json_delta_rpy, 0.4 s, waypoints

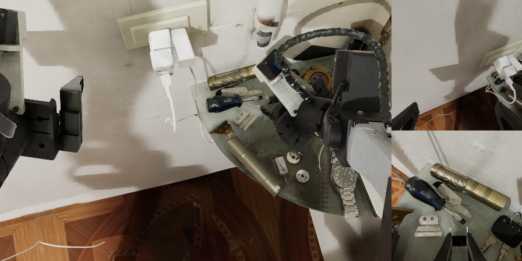R 397 -108 21, 39 57 -72, 82 -57 0, 20. L 273 173 295, 82 1 -57, -1 -100 -3, 93. Camera 53 -31 807, 34 5 -94, 13 -99 0

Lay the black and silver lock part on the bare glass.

{"right": {"position": {"x": -3.1, "y": -0.4, "z": -5.2}, "rotation": {"roll": -0.1, "pitch": 0.9, "yaw": 0.0}, "grip": 0.16}, "left": {"position": {"x": 0.0, "y": 0.1, "z": 0.1}}}
